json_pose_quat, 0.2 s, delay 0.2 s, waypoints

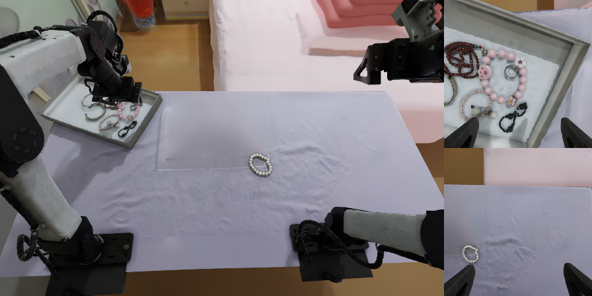R 281 -356 309, 50 -2 -87, 0 -100 2, 94. L 412 259 80, 15 -3 -99, -9 -100 2, 85. Camera -32 -6 617, 45 -5 -89, -5 -100 3
{"right": {"position": [0.281, -0.356, 0.309], "rotation": [0.009, 0.967, 0.000, 0.256], "gripper": 0.094}, "left": {"position": [0.412, 0.259, 0.080], "rotation": [0.014, 0.996, -0.043, 0.074], "gripper": 0.085}}

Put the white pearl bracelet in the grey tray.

{"left": {"position": [0.356, 0.132, 0.090], "rotation": [0.046, 0.950, -0.292, 0.105], "gripper": 0.090}}
